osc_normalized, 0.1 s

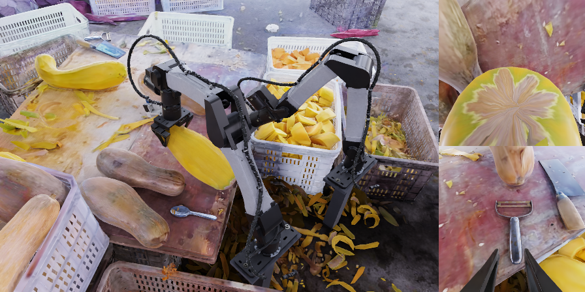R 403 -81 359, 72 9 -69, 14 -99 1, 40. L 425 207 462, 3 2 -100, 17 -99 -1, 83. Camera -281 673 1210, 53 -50 -69, -68 -73 1

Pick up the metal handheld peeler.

[0.004, -0.012, -0.032, 0.006, 0.002, 0.005, 0.14, 0.000, 0.000, -0.003, 0.000, 0.000, 0.000, 0.11]
